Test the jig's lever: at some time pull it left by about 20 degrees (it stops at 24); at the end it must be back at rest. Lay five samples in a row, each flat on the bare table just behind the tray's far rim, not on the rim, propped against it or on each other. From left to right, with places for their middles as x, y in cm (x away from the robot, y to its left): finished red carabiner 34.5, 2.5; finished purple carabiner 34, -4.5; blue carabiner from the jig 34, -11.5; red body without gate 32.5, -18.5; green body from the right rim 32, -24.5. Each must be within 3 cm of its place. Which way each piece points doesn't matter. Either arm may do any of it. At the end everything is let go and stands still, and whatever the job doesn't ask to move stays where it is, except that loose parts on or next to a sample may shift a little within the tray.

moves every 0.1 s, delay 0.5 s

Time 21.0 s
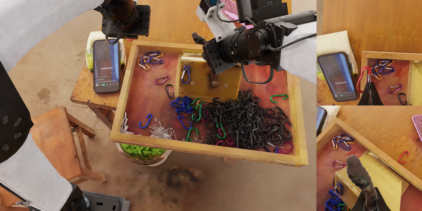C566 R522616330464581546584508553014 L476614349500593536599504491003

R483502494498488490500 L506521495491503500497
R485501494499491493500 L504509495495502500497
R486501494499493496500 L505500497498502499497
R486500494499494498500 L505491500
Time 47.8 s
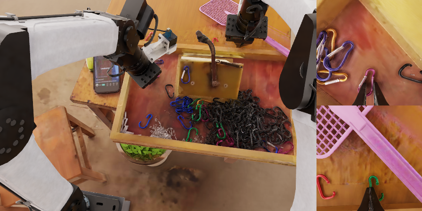C566 R551641355504599512599499483003 L485639327521597516563499422013

R494487506504499502498 L498505496
R493487506504499502498 L498504496
R494487506504499502498 L498504496
R495488506503499501498 L498504496
R496488505503499501498 L498504496
R497489504 L498504496
R497494500 L498504496
R497494500 L498504495
R497494500 L498504496
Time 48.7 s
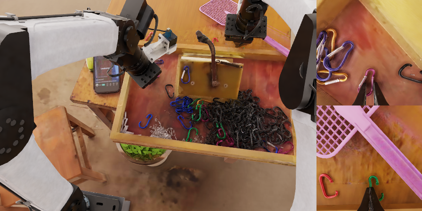C566 R550641356502599513599500484003 L485639327521597516563499422013

R498494500 L498504496
R497494500 L498505496
R497494500 L498505496
R498494500 L498504496
R498494500 L498504496
R497494500 L498504496
R498494500 L498504496
R497497500 L498507496497500501500
R497501500 L498510496496500501500
R497503500499500500498 L498509496497500501487
R497507500 L498509495497500501487
R497506499499500500514 L499509493496500501500
R497508498498500500511 L498509492496500501500
R498508498498500500508 L498509492496500501500
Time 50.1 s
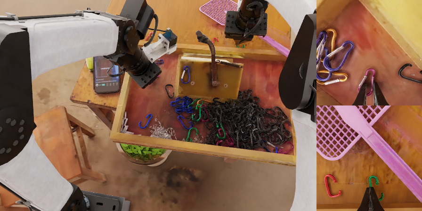C566 R550640357502599515599500484003 L485639327520597516563499422013

R498508498 L498509492496500501497
R498508498 L498509493496500501497
R498508498 L498509493496500501497
R498500499499500500500 L498502493498500500497
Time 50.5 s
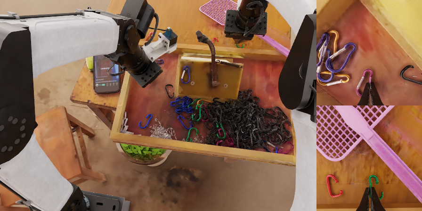C566 R550639357502599516599500484009 L485639328520597516563500422004

R498491499501500500500 L498495492500500499497
R499468501504500499500 L499477495505499497497
R500447502507500499500 L500460498509499495497
R506428502510500498500 L506448518509493495497
R512415502513500498500 L513440540510487495497
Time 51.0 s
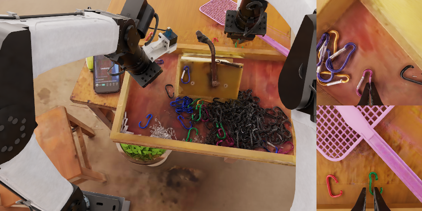C566 R550639357502599515599500484014 L485639328520597516563500422004

R532421492511501498500 L521447562506479497497
R550435484509501498500 L524461569500474499497
R559457464505501498500 L524485563492470502497
R560475448 L522500555487468504497
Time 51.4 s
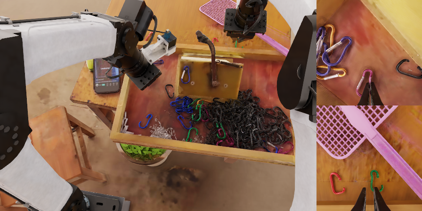C566 R549636358502599516599500485014 L485636326520596517563500422004

R543483440 L516512538486472505497
R527481444506498499500 L510519525486476506497
R514480461508497500500 L498522505487483506497
R510482475509497500500 L493521497489489506497
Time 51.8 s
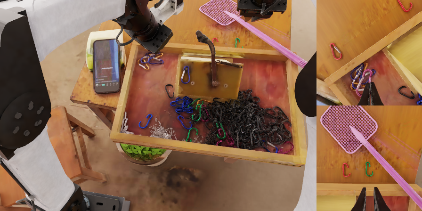C566 R556617356503597525599501485014 L493624347520594526575503434003

R507486492508498500500 L491512492492493505497
R507492497506499500500 L494501498497495503497
R505492501505500500500 L496491502500497501497
R504492500505500500500 L497487504502497500497
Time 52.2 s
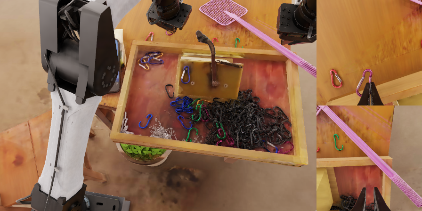C566 R571615334504598520598499482014 L502632363511598518588499453003

R504491499504501500500 L498487505502498500497
R504491499504501500500 L498487505503498499497
R504490499504501500500 L498487505503498499497
R504490499504501500500 L498487504503498499497
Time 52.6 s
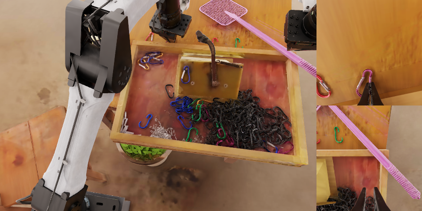C566 R571613330504597524599500485014 L501641361505600508591499459003

R504490499504501500500 L498487504503498499497
R504490499504501500500 L498487504503498499497
R504490499504501500500 L497487504503498500497
R503491499504501500500 L497487503502498500497
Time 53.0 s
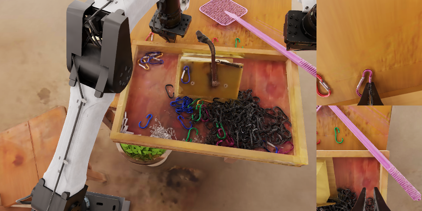C566 R571613330504597524599500485014 L501641361504600507591499459003

R502493499 L497487503502498500497
R501497500 L498487504503498499497
L498487505503498499497
L498487504503498499497
L498487504503498499497
L495489506503498500497
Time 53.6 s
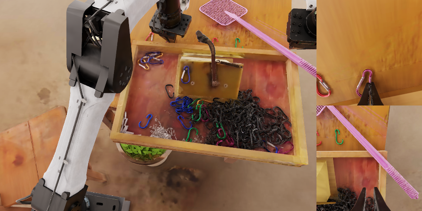C566 R572611330504596527599500485014 L501641361504600507591499459003

L493491507502497500497
L491493508502497500497
L489495509502496500497
L491495508502497500514
L491495508502497500510
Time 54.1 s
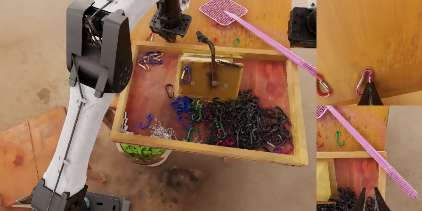C566 R572610330504596528599500484014 L501641361504600507591499459003

L492495508502497500507
L492493507502497500500
L493492506502497500500
L493492506502497500500
